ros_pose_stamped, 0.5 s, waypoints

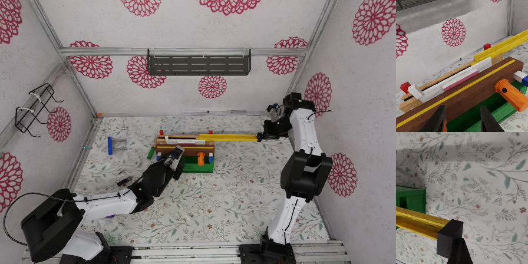R 426 -345 191, 26 34 -91, 7 -94 -33, 0. L 334 27 193, 89 -40 -20, -45 -85 -28, 45. Camera -117 -51 881, 64 0 -77, -1 -100 -1
right_pose: {position: {x: 0.4256, y: -0.3454, z: 0.1909}, orientation: {x: -0.976, y: -0.012, z: -0.135, w: 0.170}}
right_gripper: {position: 0.0000}
left_pose: {position: {x: 0.3339, y: 0.0270, z: 0.1926}, orientation: {x: 0.725, y: -0.271, z: 0.632, w: 0.042}}
left_gripper: {position: 0.0446}

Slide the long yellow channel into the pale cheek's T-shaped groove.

right_pose: {position: {x: 0.4259, y: -0.3214, z: 0.1869}, orientation: {x: -0.974, y: -0.011, z: -0.134, w: 0.180}}
left_pose: {position: {x: 0.3329, y: 0.0275, z: 0.1925}, orientation: {x: 0.725, y: -0.270, z: 0.632, w: 0.042}}
left_gripper: {position: 0.0457}
